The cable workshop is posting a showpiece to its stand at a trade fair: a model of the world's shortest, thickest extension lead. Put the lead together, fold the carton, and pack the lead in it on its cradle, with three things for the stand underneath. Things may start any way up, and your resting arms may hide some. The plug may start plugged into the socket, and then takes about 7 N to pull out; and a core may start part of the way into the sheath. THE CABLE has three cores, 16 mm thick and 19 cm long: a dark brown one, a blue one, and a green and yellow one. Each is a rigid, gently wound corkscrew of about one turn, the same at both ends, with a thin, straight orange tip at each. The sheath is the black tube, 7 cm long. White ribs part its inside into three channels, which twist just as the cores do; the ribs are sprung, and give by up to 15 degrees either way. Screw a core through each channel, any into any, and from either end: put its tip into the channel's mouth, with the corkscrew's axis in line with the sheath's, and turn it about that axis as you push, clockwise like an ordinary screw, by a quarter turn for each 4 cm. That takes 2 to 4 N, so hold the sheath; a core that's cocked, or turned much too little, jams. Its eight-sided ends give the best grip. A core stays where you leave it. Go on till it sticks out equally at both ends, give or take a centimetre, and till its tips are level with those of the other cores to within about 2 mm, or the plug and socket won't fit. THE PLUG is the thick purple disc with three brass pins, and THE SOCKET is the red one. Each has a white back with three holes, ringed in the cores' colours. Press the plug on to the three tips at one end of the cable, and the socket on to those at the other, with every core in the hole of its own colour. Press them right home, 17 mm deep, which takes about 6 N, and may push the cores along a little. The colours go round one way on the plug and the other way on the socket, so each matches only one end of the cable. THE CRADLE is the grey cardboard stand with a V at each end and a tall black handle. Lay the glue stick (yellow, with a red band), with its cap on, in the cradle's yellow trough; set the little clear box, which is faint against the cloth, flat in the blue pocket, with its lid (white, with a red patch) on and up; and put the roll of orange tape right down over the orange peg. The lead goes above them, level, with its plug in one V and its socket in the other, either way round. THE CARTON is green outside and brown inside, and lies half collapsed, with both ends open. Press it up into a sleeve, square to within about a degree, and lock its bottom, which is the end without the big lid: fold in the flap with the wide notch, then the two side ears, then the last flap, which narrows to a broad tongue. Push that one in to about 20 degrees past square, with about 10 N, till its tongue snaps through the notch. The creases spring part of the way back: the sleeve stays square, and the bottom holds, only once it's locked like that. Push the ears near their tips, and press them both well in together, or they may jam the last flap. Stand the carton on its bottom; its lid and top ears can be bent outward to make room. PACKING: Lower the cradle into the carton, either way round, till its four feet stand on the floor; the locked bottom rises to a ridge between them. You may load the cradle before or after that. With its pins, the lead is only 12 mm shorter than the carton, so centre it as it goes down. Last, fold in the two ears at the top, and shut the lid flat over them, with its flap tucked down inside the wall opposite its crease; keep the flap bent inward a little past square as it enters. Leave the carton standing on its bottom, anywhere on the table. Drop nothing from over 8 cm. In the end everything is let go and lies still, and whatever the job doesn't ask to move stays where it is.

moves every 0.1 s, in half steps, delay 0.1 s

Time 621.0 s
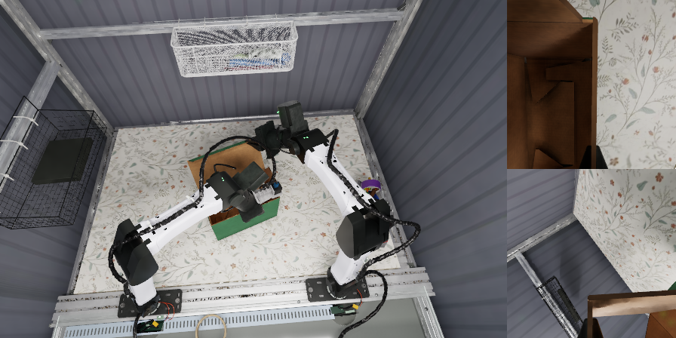C560 R490673378421552533526577441002 L499708332532594513539500408002

R499498512
R502496508
R502494508
R502494506
R500494506
R500494506
R500494506
R502494506
R502494506
R502494508
R500494506
R500494506504502500514 L502500500500500500514
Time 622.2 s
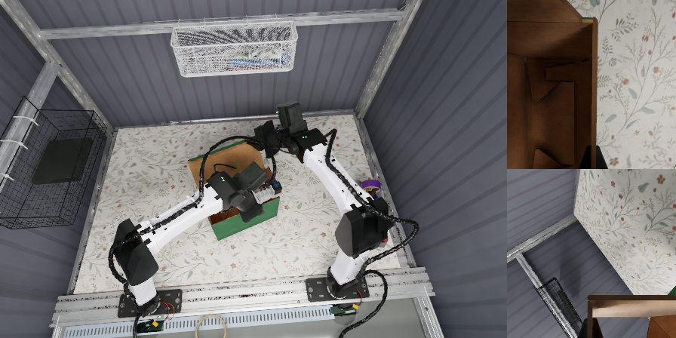C560 R489674379421552533526577442002 L499708332532594513539500408002

R502494506504502500511 L502500500500500500511
R504496506502502500508 L500498502500500500507
R506502500 L502478508508502496500
R504506496 L503464512512502493500
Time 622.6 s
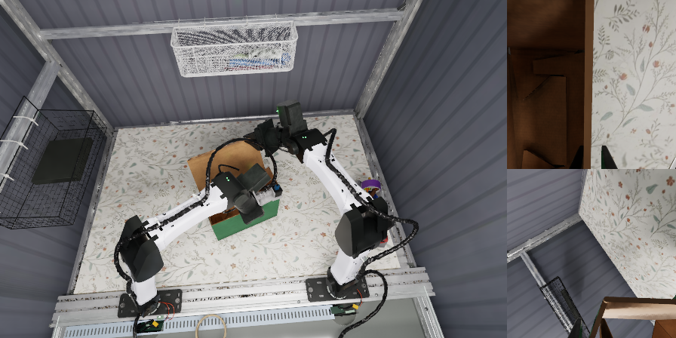C560 R489673380420549535524579444013 L499713331528596508540495408013

R504504494 L503462510514502493500
R504502494 L503462512514502493500
R504502494 L503462512514502493500
R521492483 L497436512515502491500
R537480474 L491412510517502489500
R556462459498498494500 L476388509518504491500
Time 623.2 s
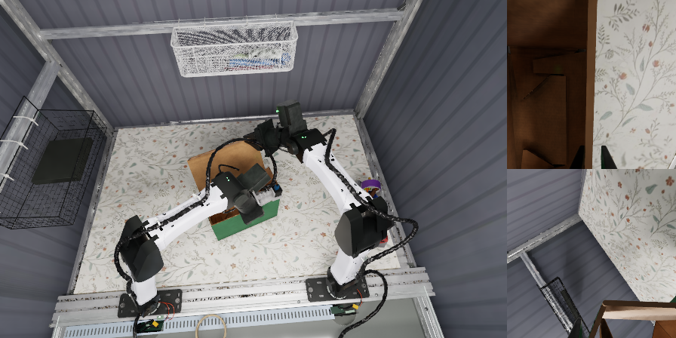C560 R489673380421550535524579443013 L498712330528596507540495409013

R573442444501498490500 L463374510522506493500
R562454427499496476500 L439374515526510501500
R540474418498496466500 L419380518530516508500
R526492427496496464500 L421396518530516510500
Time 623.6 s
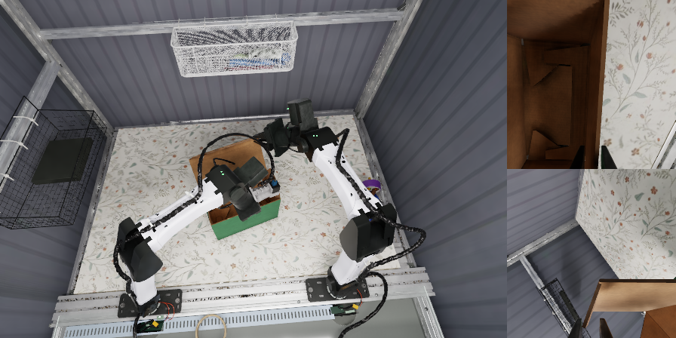C560 R498669377425555537528577443013 L493702331526596507539496408013

R522516425492498460500 L413404517531520514500
R526522423490498455500 L407406519533522518500
R528514431492498460500 L415412520531522516500
R530508431492498458500 L409406521533522518500
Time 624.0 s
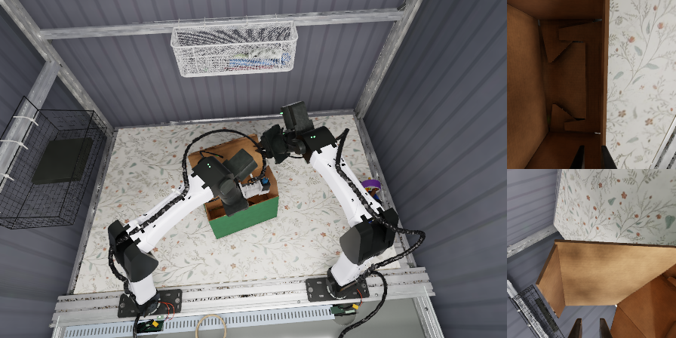C560 R497674369435569532542568440013 L483697332517598508532502405013

R532512430492498456500 L405406519535524518500
R531516436490498459500 L415412516533522516500
R534528430486498453500 L417436514531522516500
R536536428485500447500 L423458516531520514500
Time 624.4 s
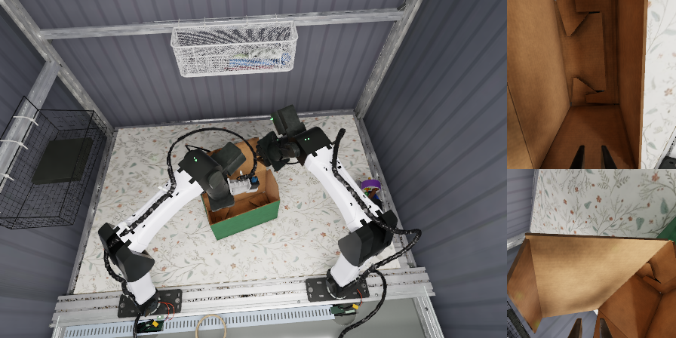C560 R498677363447579530553559439013 L473691334509599512523509403013

R540552424483498447500 L437480513528516509500
R546570422481500447500 L451494511526512505500
R549568446486502461500 L473486519528510499500
R546560466493502474500 L483478521528508495500
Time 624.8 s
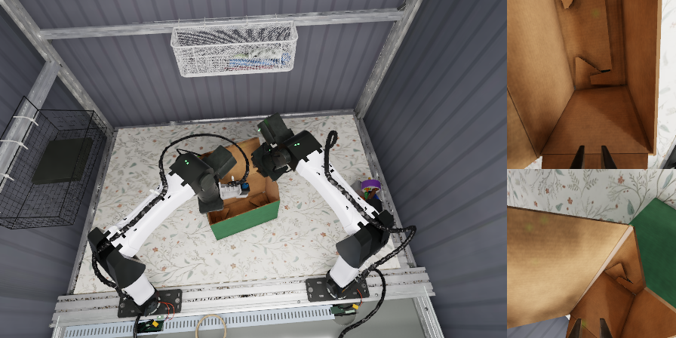C560 R498685355462589525564545438013 L466696332503599511518510402013

R539534478497502486500 L487466523528506493500
R531508486502502492500 L487460521526506493500
R525488485504500496500 L485456519524504495500
R525486481502500494500 L485456517524504495500
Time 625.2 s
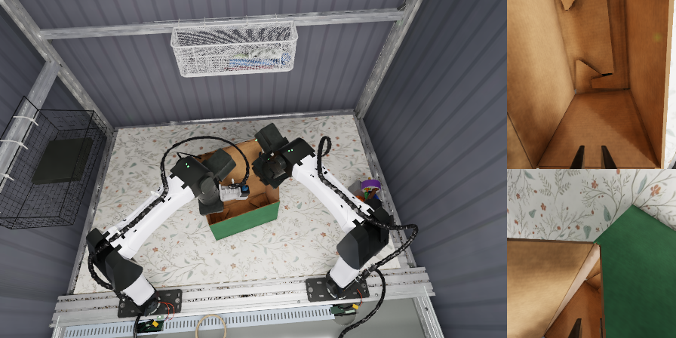C560 R499692355465591524565542437013 L466698333505599512517511402013

R537486478498500492500 L474454509522504499500
R549486479497500490500 L462454500520504501500
R561484481494498492500 L446452493518504503500
R569482482494498492500 L437452487516504503500
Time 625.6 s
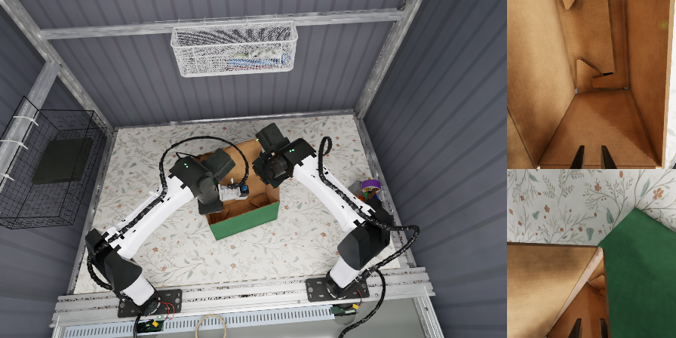C560 R501691356465590525565543437013 L465697333505599513517512402013

R571480482492498492500 L433454484516504503500
R569480480495498490500 L433458480516504503500
R569490476493496490500 L437466483516506503500
R569498474491496489500 L441472485516506501500
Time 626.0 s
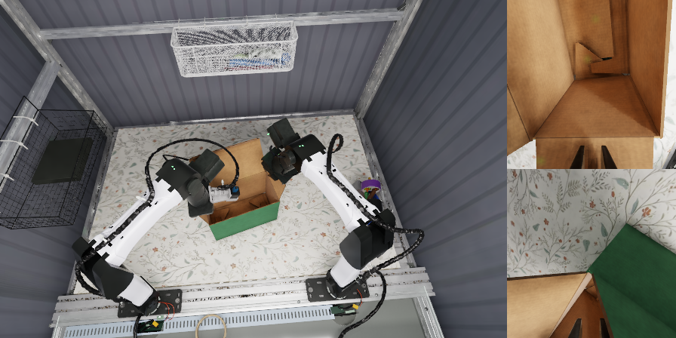C560 R508691359466591526565542436013 L457695330504599513518512402013

R561486475492496492500 L449468485514506499500
R553478477492494494500 L455462484514508499500
R542476472492494494500 L465462488514508499500
R530466472492496494500 L476450497514508499500
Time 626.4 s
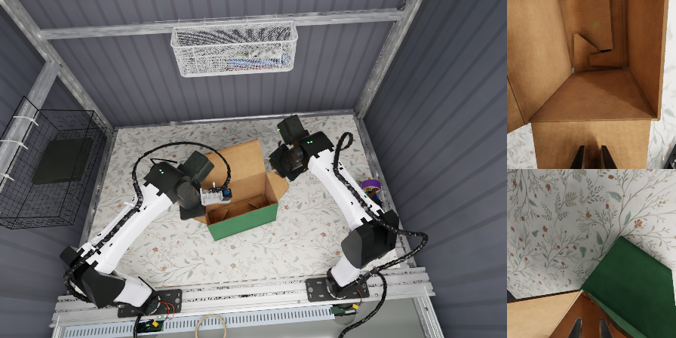C560 R514690361466591526565542437013 L453694328505599513517512402012

R518462471490494495500 L488438507516506497500
R512464469490494495500 L493434512518506497500
R512476467488494495500 L495440516518506497500
R514492463486496493500 L491460510516506499500
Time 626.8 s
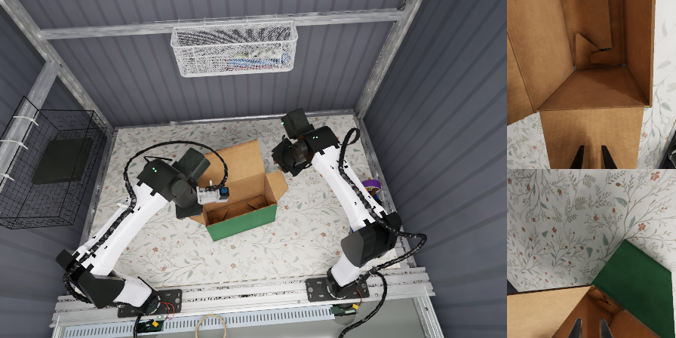C560 R514684362465589528565545438013 L453689328507599514517513402012

R514498463484496493500 L490470507514506499500
R516500465488498493500 L490472507516504499500
R518500467490498491500 L487472509518504501500
R516500467490498493500 L487472509518504501500
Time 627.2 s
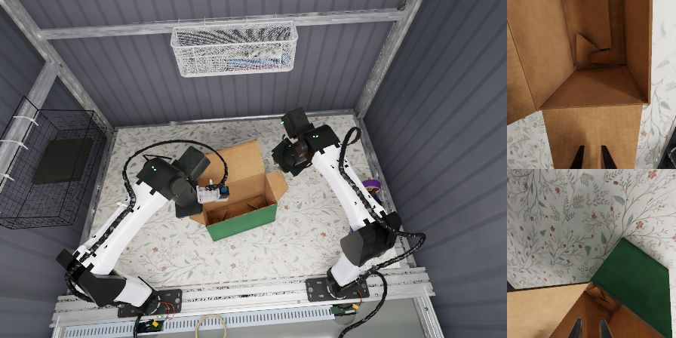C560 R514684361466590527565543438013 L453689328506599513517512402012

R518500469490498493500 L487472509518504501500
R518500469490498493500 L487472509518504501500
R518500467490498493500 L487472509518504501500
R516500467490498493500 L490474507518504499500
R516500467490498493500 L492476508516502499500
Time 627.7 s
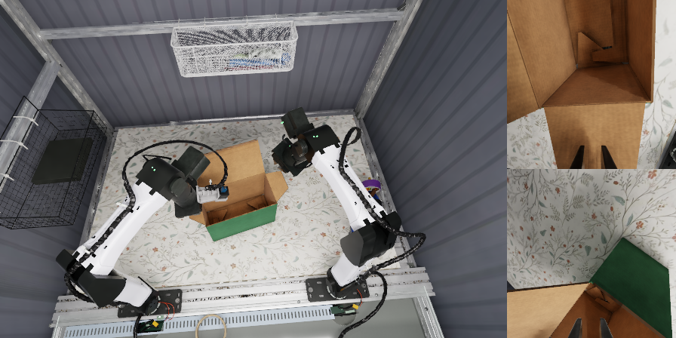C560 R514684361466590527565543438013 L452688328505599516516515402012

R518500467490498493500 L496482506512502497500
R518500469490498493500 L498490506506502498500
R518500469490498493500 L500494506
R516500467490498493500 L500494506
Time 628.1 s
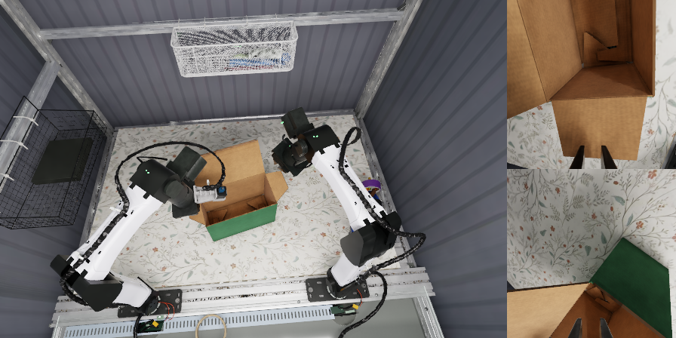C560 R514684361466590527565543438013 L452686328506598519515518403012

R516500467490498493500 L500494506
R516500467490498493500 L500494506
R518500467490498493500 L500494506
R518500467490498493500 L500494506
R518500469490498493500 L500494506
R516500469490498493500 L500494504
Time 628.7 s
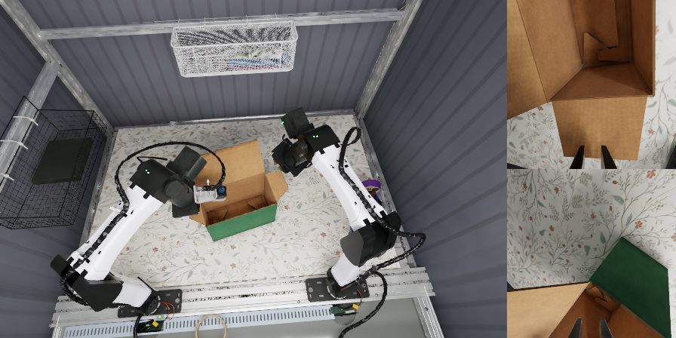C560 R514684361466590526565543438013 L452686328506598519514518403012

R516498471490498493500 L500496504
R514498471492498494500 L500496502
R515498473492498494500 L500496502
R513498473492498494500 L498496500
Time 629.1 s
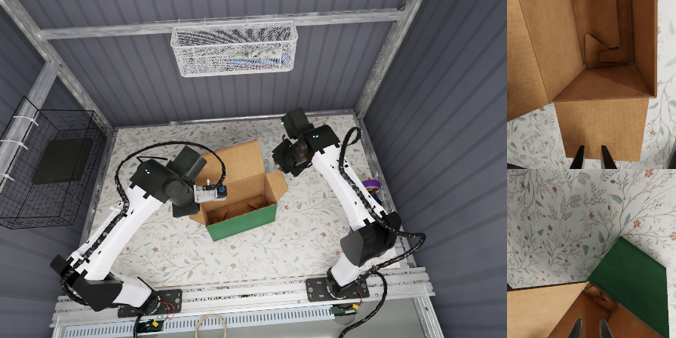C560 R514684361466590526565542437013 L452686329507598520515519403012

R515498475492498494500 L498496500
R515498473492498494500 L498496500
R515498475492498494500 L498496500
R515498473492498494500 L498496500
R515498473492498494500
R515498473492498494500
R515498473492498494500
R515498473492498494500
R513496477494498496500
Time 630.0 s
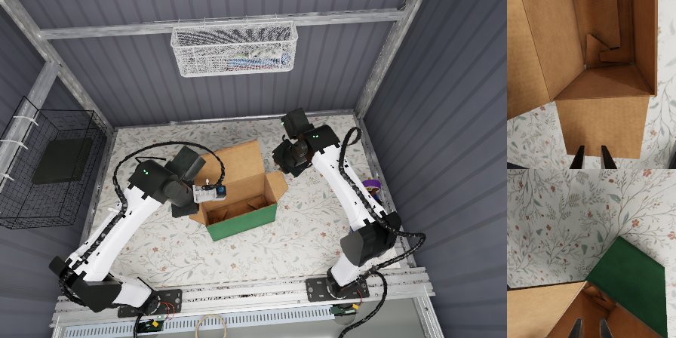C560 R515685360467591524566541437013 L452686329507598520515519403012

R509494482
R507492488
R505490490
R504490492
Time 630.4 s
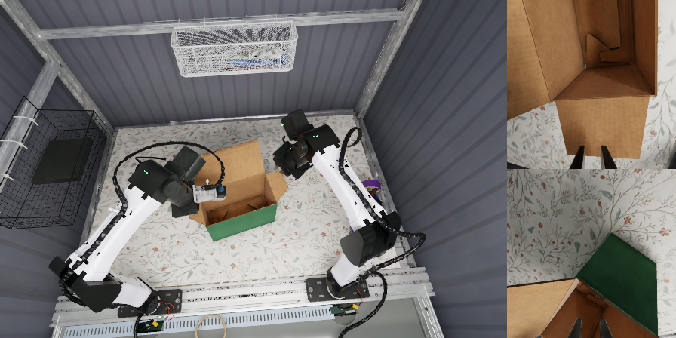C560 R516685358468592522567538437013 L452686329507598520515519403012

R502490492
R502490492
R502490492
R504490494
R504490494
R502490494
R502492496
R502492496
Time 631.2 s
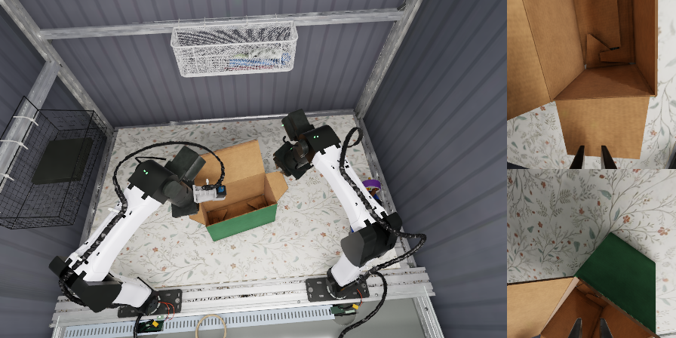C560 R516685358468592522567538437013 L452686329507598520515519403012

R502492498
R529494485500510492540 L502492496503496488500
R557496473499520484540 L503486490505494476500
R582498462497528476527 L501480482506492466500
R598506457493536472507 L503478474504492460500
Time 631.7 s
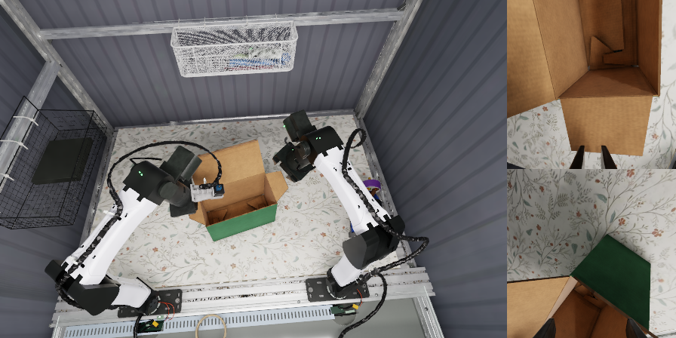C560 R520683355473593524566536434055 L450683329513596524519522404012

R588512467493534474500 L511484479502494464500
R588518467491534474500 L517488481500494462500
R592518465491536472500 L519490481500494460500
R584516468491532474500 L517492483500496462500
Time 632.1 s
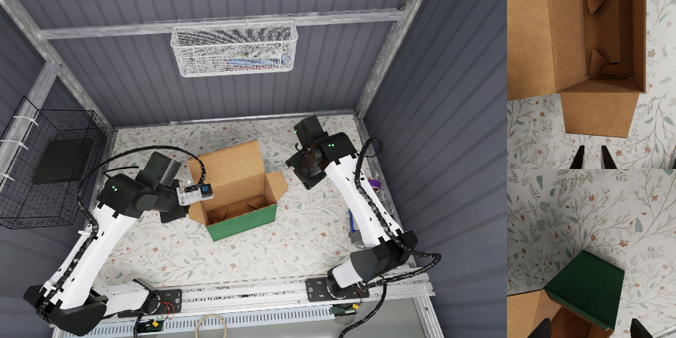C560 R532684350487596526560528425058 L449680325527592529527521406012

R590514465491534472500 L517490481502496460500
R594514463491536472500 L519492483502496456500
R586516464491534474500 L521498485500496462500
R588516463491534472500 L521498487502496460500
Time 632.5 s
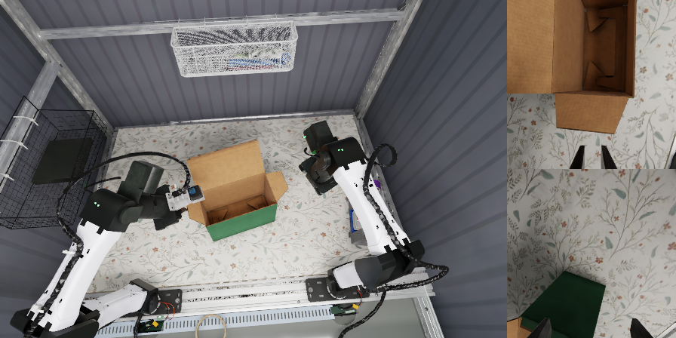C560 R544685346501597525550521416058 L448679322541585533535519408012

R592516461492534470500 L523500487502498456500
R584516462491532472500 L521502489502498460500
R590516461492534470500 L521498487504498458500
R592518459492534468500 L523496489506500456500
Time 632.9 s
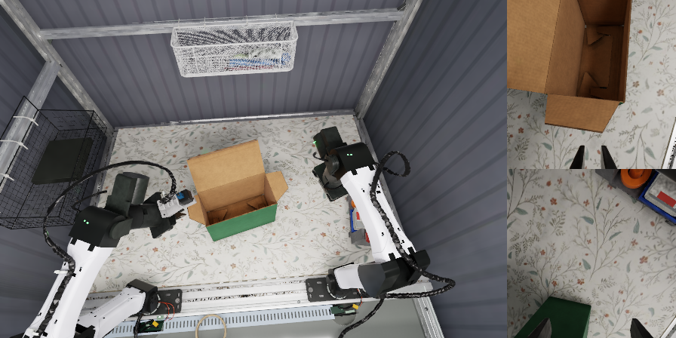C560 R554686342515596523541515410058 L448679319552577537541515410012

R586518460491532472500 L520500491504500458500
R588520461494534470500 L521496489504500456500
R592520463494534468500 L523494487506500454500
R584520466496532470500 L521494489504502460500
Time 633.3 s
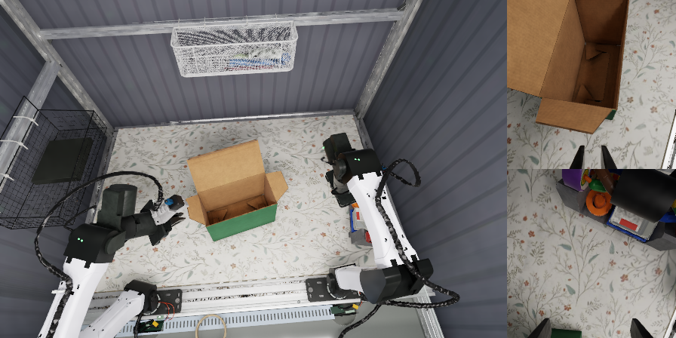C560 R566689337529594517528509404058 L447681316562566542548510413012

R586518470498532470500 L521492489506502460500
R590520471498534468500 L520490491506504460500
R581518474499530472500 L518496493504504466500
R586520472498530470500 L518494495501506472500
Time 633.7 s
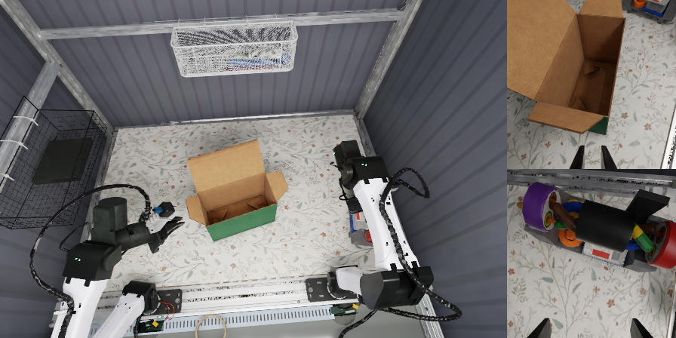C560 R578692333541591510514505401058 L447681314570554547552506415012

R584520470498530470500 L518488497503506476500
R582520468496530470500 L516492499501506480500
R574516472495526472500 L514496499501506484500
R563510477495522474500 L512496501501506488500
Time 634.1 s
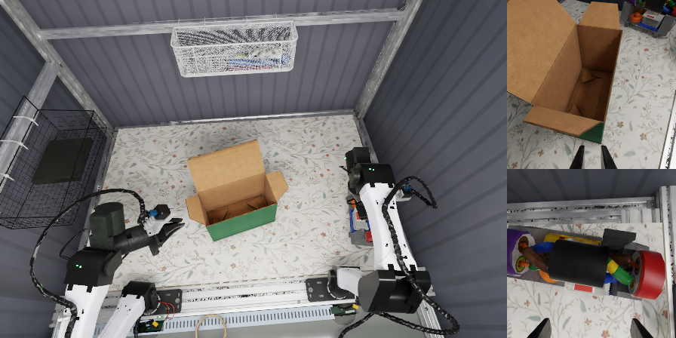C560 R588696329551586503502503400058 L448680313573548548553504415012

R555508479497520476500 L512496501501506490500
R547508480495516478500 L512496501500506492500
R541506480495514482500 L512498501498506492500
R537504482495512484500 L512500501498508492500
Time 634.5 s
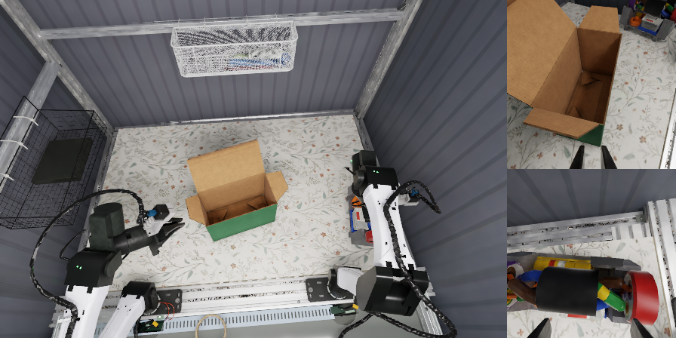C560 R594697327557582499495503400058 L448680313574547548553504415012

R533504482495512484500 L512500501498508492500
R531506482495510484500 L510500501500508492500
R529506481495510486500 L510500501498506494500
R525504483495508488500 L510502501498506494500
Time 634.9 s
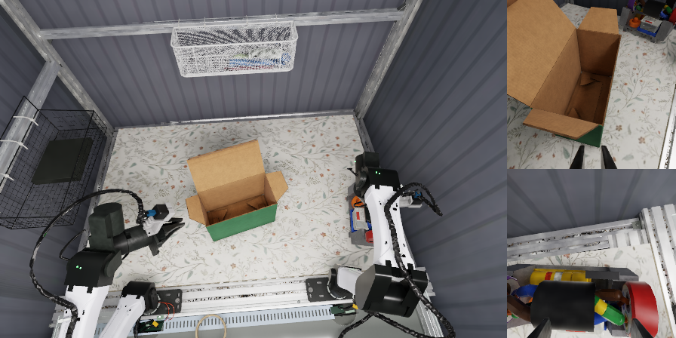C560 R597698326559581497491503400058 L448680313574547548553503415012

R519500487495506488500 L512502501498506494500
R513502489492504492500 L510504501498506496500
R509504488490504493500 L510506503496506498500
R507504488490502495500 L508506502496506498500
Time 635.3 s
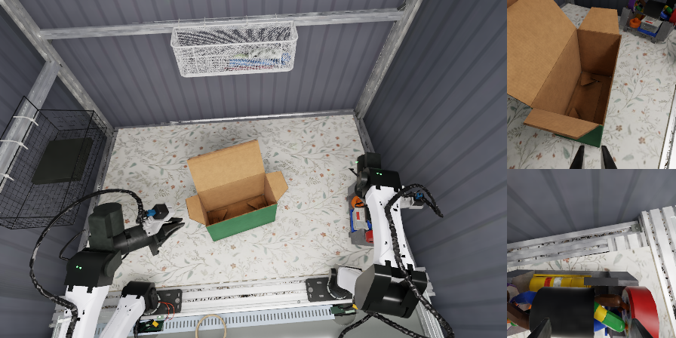C560 R598698326560580497490504401058 L448680313574547548553503415012

R509504488490504495500 L508506502496506498500
R509504488490504493500 L508506502496506498500
R509504490490504493500 L510504501498506498500
R509504490490502493500 L510504501498506498500
R509504490490502493500 L508504500498506496500
R509504490490502493500 L508504502498504496500
R509504490490504493500 L508504500498506498500
R509504490490504493500 L510504501498506498500
R509504490490504493500 L508504500498506498500
R509504488490502493500 L508504502498506498500
R509504488490504493500 L508504502498504496500
R509504490492502496500 L508504500498506496500
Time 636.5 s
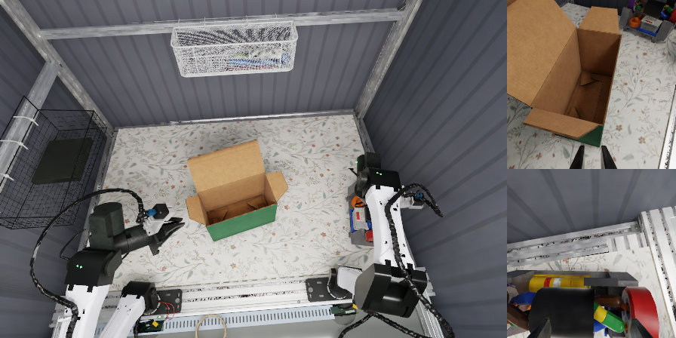C560 R598698326560580497490504401058 L448680313574547548553503415012

R507504490492502496500 L508504500498506496500
R514510493494502494500 L510504501496506496500
R522518495496502492500 L510504501498506498500
R525534489496502496500 L510504501498506496500
R525544487496502498500 L508504500498506496500
R518532491 L508504502496504498500
